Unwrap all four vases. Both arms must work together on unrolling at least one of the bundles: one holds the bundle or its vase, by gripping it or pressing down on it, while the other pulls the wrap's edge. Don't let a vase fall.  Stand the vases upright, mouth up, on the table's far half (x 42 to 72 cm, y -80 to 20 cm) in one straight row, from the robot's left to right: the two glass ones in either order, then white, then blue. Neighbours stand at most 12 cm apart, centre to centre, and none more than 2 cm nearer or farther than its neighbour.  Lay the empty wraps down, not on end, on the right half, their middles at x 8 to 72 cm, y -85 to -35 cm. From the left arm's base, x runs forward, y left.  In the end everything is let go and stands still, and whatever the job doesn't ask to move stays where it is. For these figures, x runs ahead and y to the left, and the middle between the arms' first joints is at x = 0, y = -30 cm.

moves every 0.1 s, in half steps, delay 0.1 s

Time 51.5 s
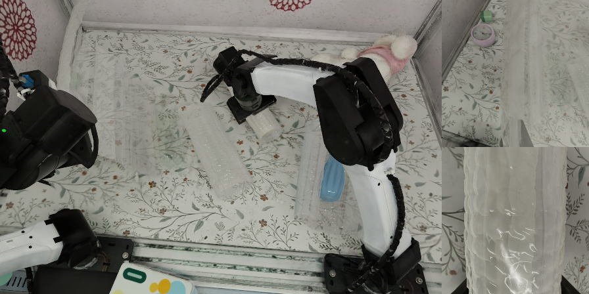C558 R525668385520588543586463536067 L434615326489572568598495521005

R500498500502500501522
R500498500500500500520
hold
R496498500
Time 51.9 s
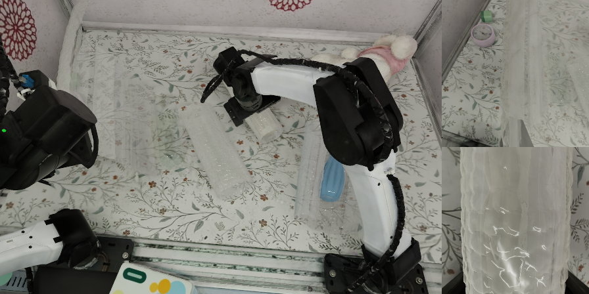C558 R526668385521588543585462536088 L434615326489572568598495521005

R495498501
R487460483
R480422463
R479394446505500508500
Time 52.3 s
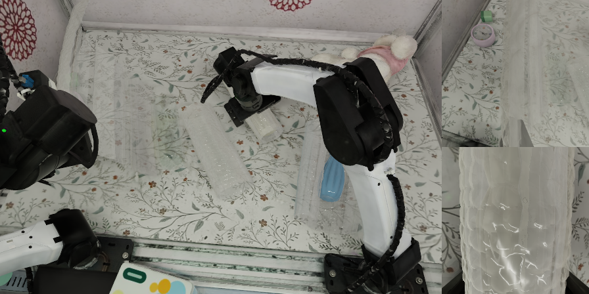C558 R526668383522588541585462537088 L434615326489572568598495521005

R476374435510500515500
R490390427515500525500
R509428415514500531500
R516466410513498538500
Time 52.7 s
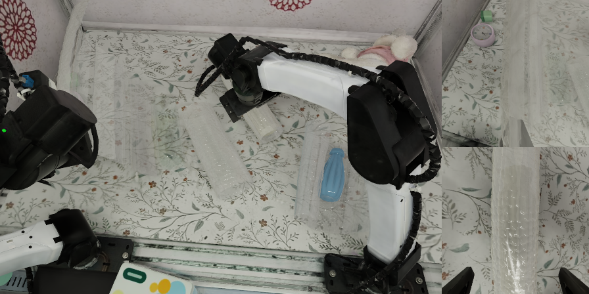C558 R523650374515587547586465537088 L434615326489572568598495521005

R507476418517496545500
R498484425522494553500
R493486429526494557500
R483488458521496547500
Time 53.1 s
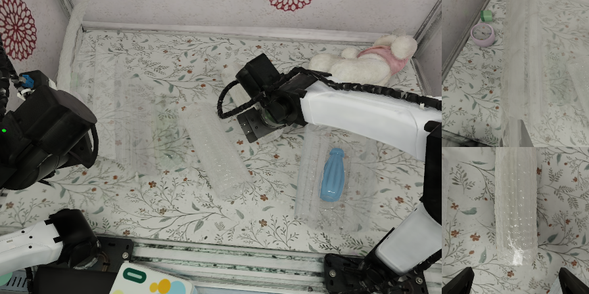C558 R530648358501585552590477537088 L434615326489573568598495521005

R480504467518496543500
R479516473518498541500
R489530463514498536500
R485526477512498530500
